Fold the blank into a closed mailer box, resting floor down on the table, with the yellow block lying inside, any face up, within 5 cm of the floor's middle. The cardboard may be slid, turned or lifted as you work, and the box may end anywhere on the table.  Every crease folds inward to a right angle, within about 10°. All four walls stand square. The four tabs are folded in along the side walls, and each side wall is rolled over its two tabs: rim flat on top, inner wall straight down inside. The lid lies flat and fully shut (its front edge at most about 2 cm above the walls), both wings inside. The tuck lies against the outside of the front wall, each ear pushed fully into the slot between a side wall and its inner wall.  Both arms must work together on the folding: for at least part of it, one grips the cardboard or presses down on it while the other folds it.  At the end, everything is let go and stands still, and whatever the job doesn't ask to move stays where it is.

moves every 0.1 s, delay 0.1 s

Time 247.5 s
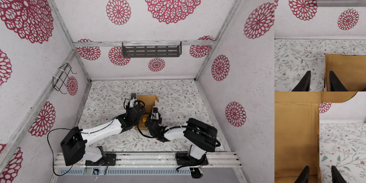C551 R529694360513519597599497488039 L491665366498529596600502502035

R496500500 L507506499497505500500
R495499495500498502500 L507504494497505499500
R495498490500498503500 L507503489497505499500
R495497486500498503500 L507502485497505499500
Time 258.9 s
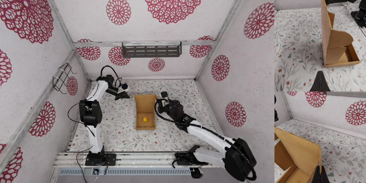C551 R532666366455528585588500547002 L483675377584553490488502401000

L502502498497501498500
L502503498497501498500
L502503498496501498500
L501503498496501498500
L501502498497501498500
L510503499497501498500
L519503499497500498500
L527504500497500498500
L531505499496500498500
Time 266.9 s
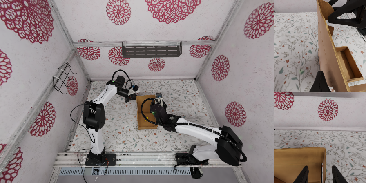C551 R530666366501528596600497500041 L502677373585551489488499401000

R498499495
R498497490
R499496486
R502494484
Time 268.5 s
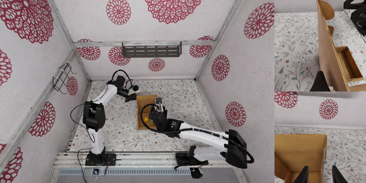C551 R529664355500529596600496501041 L502677373585551489488499401000

R503495498
R503495498
R502495498
R502495498
R502495498
R502495498
R502495498
R502496499
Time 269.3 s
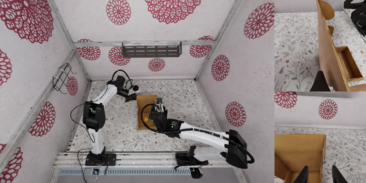C551 R530663355501528596600496501041 L502677373585551489488499401000

R501498499
hold
hold
hold
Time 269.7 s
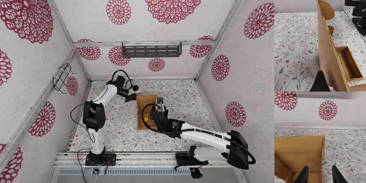C551 R530662354500528596600498500041 L502677373585551489488499401000

R506500499500494500495
R512500497500488500495
R517500496501482500492
R516501497501479499492
R510503498501476498492
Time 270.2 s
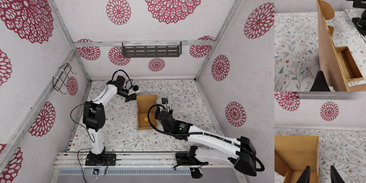C551 R536660353492527596600500508033 L502677373585551489488499401000

R505505496501474497492
R503506495501473497492
R502506493501472497494
R501505493501471497500
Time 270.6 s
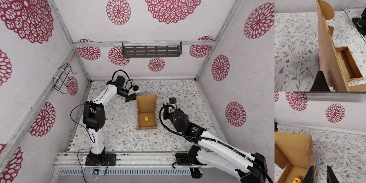C551 R544659352476525594597501525022 L502677373585551489488499401000

R500506491501470497500
R497514495500470496495
R494522498498469495495
R492526501498468495492
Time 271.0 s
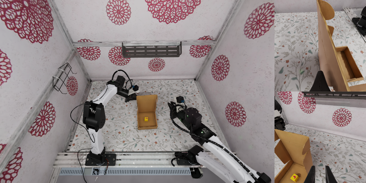C551 R550657353460522589591500541017 L502677373585551489488499401000

R491525502498468495493
R491521502500468497494
R491515500502468498495
R493510501504469499495
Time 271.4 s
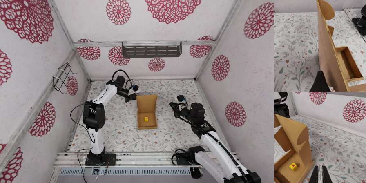C551 R553666357444531577581500558006 L502677373585551489488499401000

R495506501505469500495
R497502503506470500500
R499499502507470500500
R500503500506472500500
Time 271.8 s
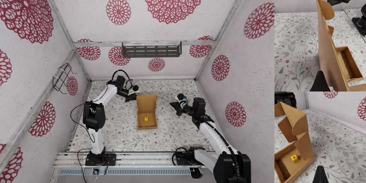C551 R555671361430534563567501574000 L502677373585551489488499401000

R500506497504474501506
R499508494502478502500
R497505491502483503500
R498504491501485503500
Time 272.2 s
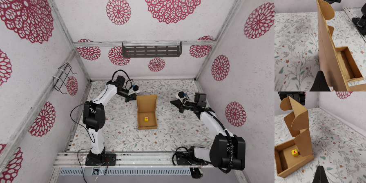C551 R557673364420534549552497586000 L502677373585551489488499401000

R499504493501486503500
R502504497500487504500
R502506496499488504500
R502506494498488504500
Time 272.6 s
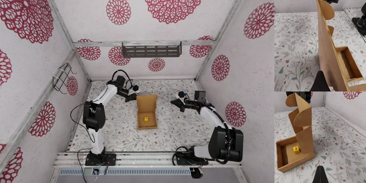C551 R558674365416535542543495590000 L502677373585551489488499401000

R500503492499490505500
R499501491499493506500
R498501490498495506500
R498499492498496507500
